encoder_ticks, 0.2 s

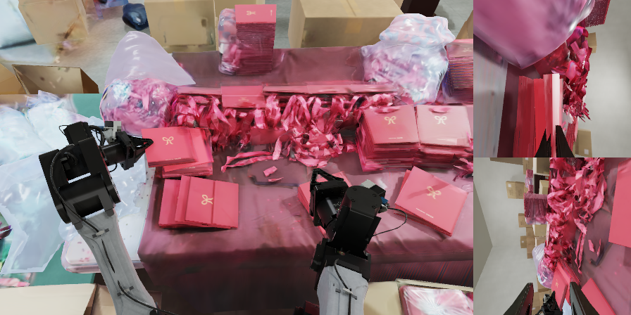R joints -25 47 15 16 -27 77, 299 -198 184, 97 5 -25, -24 -10 -96, 38. L joints 26 141 98 -9 70 -30, 541 227 72, 60 -76 -27, 4 -30 95, 6. Camera -114 1 749, 65 -3 -76, -5 -100 0
1759,2584,2221,2225,1737,2927,38,2343,3649,3158,1944,2849,1703,6

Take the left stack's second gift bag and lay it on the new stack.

1895,2579,2189,2244,1849,2951,39,2339,3601,3128,1959,2846,1713,0
